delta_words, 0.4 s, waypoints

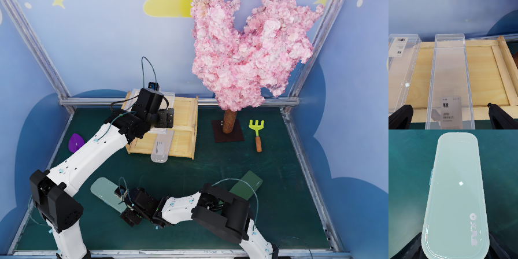R -244 873 320, -65 67 36, 49 1 87, 75. L -129 612 568, 9 61 78, 99 0 -11, 92. Camera 890, 1 78 63, 100 -1 0

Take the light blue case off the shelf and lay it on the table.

R right 1 up 3 away 1 cw 1 open 16 L right 0 tipaway 0 open 1
